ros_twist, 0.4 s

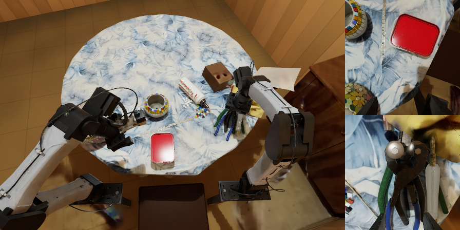R 345 -299 85, 13 -6 -99, -42 -91 0, 45. L 165 154 228, 15 -38 -91, -93 -38 0, 61. Camera -88 17 867, 46 -3 -89, -2 -100 2

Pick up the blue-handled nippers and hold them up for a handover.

right_twist: {linear: {x: 0.036, y: -0.019, z: -0.054}, angular: {x: 0.04, y: -0.01, z: -0.04}}
right_gripper: {position: 0.044}
left_twist: {linear: {x: 0.000, y: 0.000, z: 0.000}, angular: {x: 0.00, y: 0.00, z: 0.00}}
left_gripper: {position: 0.062}
